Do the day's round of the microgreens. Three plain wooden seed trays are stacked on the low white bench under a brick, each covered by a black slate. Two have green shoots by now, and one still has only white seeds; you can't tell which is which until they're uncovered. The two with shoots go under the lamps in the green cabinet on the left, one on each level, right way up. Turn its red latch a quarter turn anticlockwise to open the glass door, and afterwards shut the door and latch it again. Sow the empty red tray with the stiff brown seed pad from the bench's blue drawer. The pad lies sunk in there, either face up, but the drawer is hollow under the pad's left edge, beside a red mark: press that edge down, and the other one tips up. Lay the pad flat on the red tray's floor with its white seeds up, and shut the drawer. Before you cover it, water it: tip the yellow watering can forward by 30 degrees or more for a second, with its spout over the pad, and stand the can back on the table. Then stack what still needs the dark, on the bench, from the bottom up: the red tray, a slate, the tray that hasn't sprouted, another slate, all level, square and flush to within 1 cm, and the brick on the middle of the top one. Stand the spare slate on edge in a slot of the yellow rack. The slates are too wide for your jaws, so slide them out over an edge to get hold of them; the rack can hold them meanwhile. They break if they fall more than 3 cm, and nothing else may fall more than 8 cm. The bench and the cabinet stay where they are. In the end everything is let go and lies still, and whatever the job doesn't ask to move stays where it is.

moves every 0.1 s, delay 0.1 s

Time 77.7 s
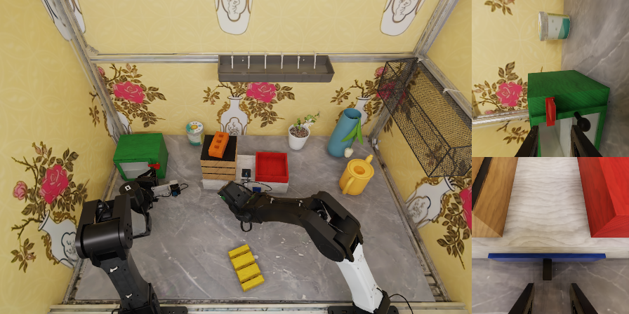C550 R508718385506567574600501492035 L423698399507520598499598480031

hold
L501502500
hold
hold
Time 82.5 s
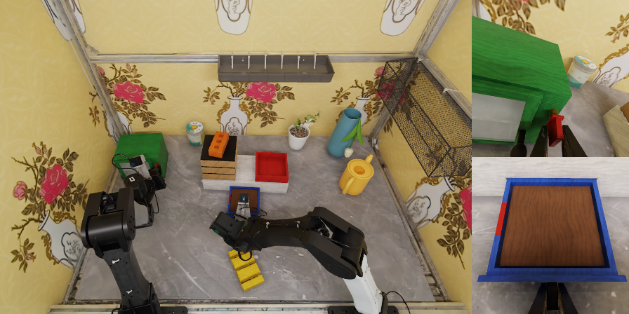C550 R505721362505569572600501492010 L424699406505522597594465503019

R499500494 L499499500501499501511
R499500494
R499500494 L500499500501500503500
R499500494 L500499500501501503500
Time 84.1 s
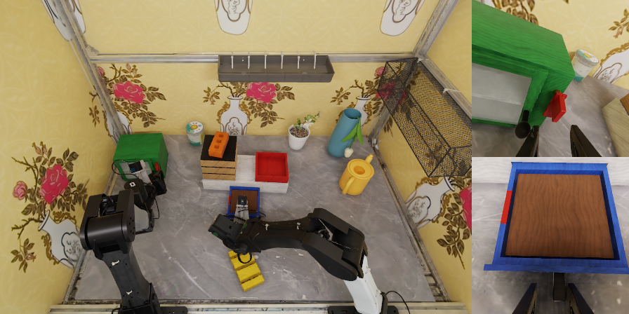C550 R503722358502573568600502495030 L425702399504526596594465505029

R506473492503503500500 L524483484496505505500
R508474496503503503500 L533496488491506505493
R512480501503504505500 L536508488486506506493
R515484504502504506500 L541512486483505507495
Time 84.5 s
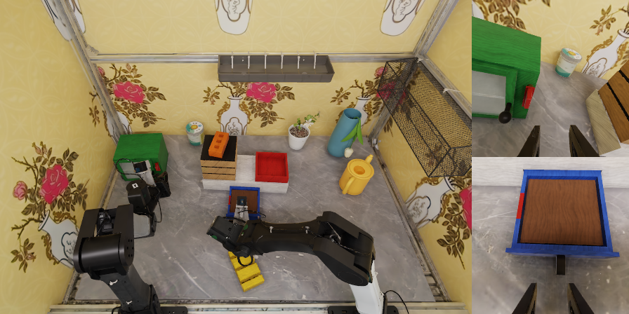C550 R503715353499573568600505496030 L435696395510529595596470499023

R512488506502504505500 L528508488487503506500
R509489511502503509500 L525507489487502506495
R510491515502503513500 L527506490486502507495
R513491516501502516500 L534502490486503508500
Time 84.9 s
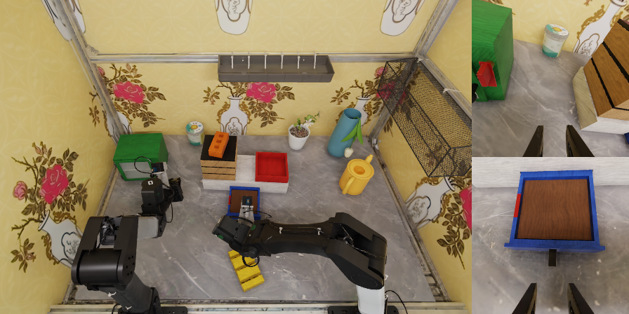C550 R508714352494575566599512495030 L448700390514544589597477496019

R507490516502502514500 L527496494490503506500
R502487516503501515500 L524497493490502507495
R502488516503500517500 L525500491488502507495
R507489516502500518500 L535499489486503508500
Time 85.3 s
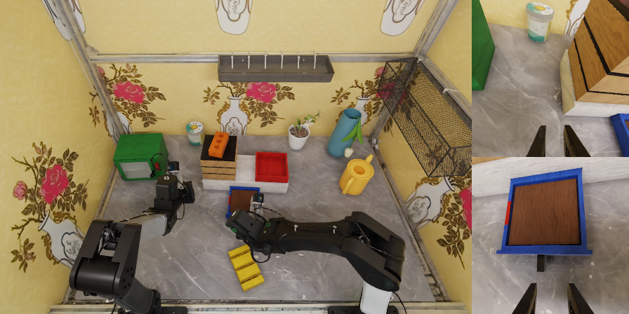C550 R510713353485575564597524494030 L457701388516553583598482493014

R505489517503501514500 L527496491490503506500
R501486518503501515500 L524496490489501506495
R501486517503500517500 L525499488488501507495
R506488515502500518500 L533497488487502508500
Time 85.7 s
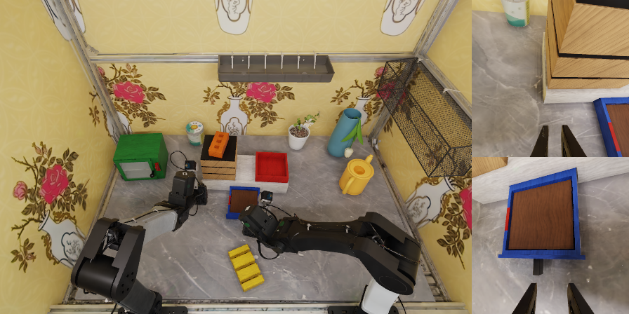C550 R513712354473574561592539493030 L471701385518563576598490486009

R505487516503501515500 L526498491489501505500
R502485517504500516500 L523505489487500506500
R501485517504500517500 L523510487484500508500
R506486516503500519500 L532509486483501509500
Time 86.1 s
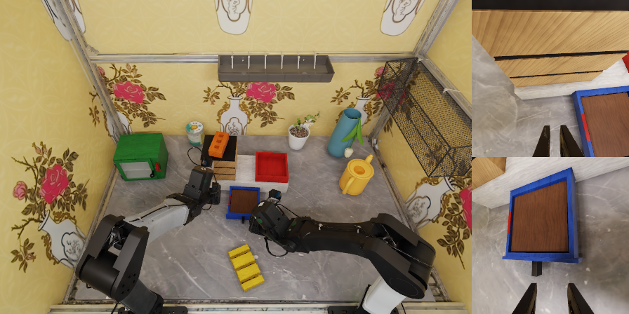C550 R515712355464572559587549493030 L480701383518570569598494482009

R504485517504501515500 L525505487487501506500
R503483517504500517500 L522508486487500507491
R503482517503500520500 L522512484485500508491
R506484516503500520500 L524511488486500508500
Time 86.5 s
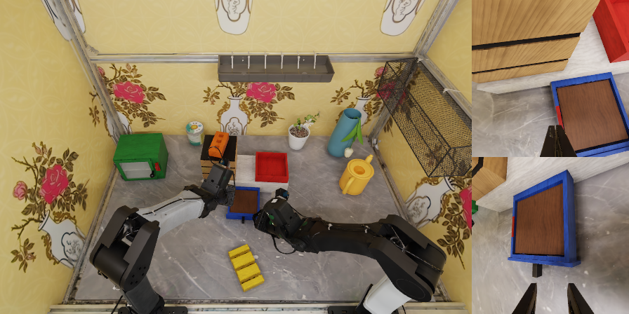C550 R517711357454568557579560493030 L491702380517578560597498476000

R509482518502501522495 L518520488489500506500
R506480518503500523495 L504527490492497505500
R504479517504500522500 L496529493494496504500
R505478518504500524500 L494521495496496503500
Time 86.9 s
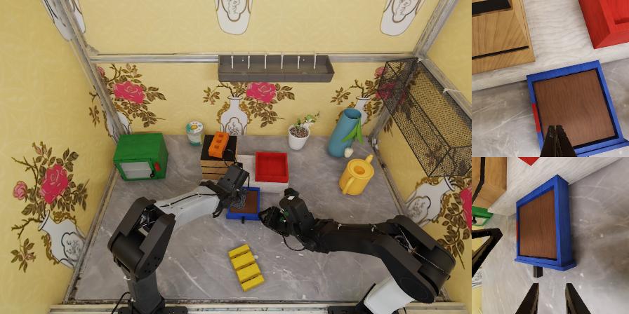C550 R522711359443561555568573489026 L498709377515583553596500473000

R506477518503499526500 L494511497498496502500
R505479516504500521500 L495503500499496501500
R498484516504500515500 L496501500499496501500
R491491515505500510500 L496502499499496501500
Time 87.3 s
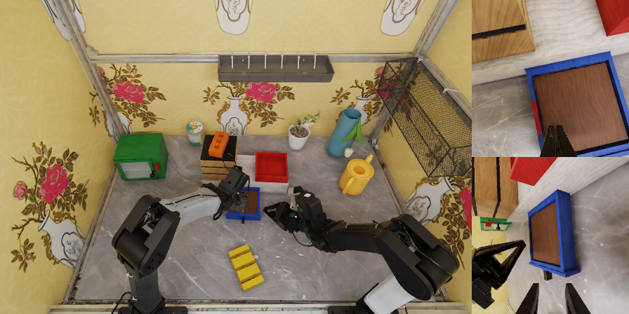C550 R524707362432549554552585488026 L497711377514584552596500473000

R491496515504500507500 L496502499499496501500
R492496517505502505500 L496502499499497501500
R492492519506502505500 L497502498
R491490521506502505500 L498502498
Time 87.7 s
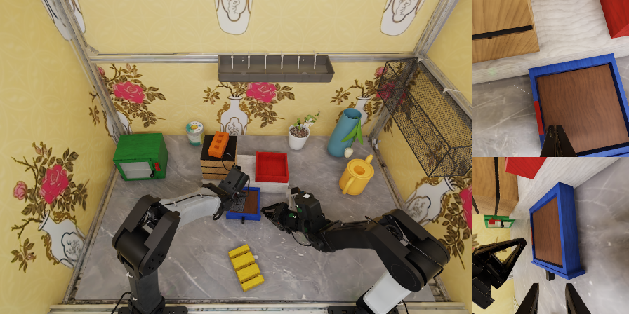C550 R522710362430549552550586487026 L496711377513584553597501476000

R491490521506502505500 L498501498
R493490518506502504500
R496491516506503504500
R497491514506503503500
